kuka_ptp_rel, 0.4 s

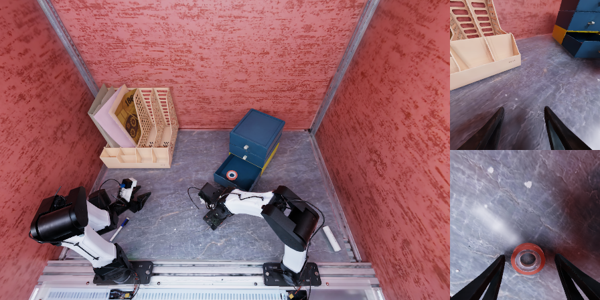R joints 53 102 57 -32 0 6, 213 -29 19, 15 17 -97, 74 -68 0, 74. L joints 26 98 14 48 52 29, 314 307 54, 79 -50 -36, -53 -85 2, 59. Camera -124 -67 881, 64 1 -77, 1 -100 0

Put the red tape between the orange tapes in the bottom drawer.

R: PTP_REL {A1 0.06, A2 0.20, A3 0.30, A4 -0.77, A5 0.12, A6 0.00}
R: GRIP(74.5)
L: GRIP(60.1)
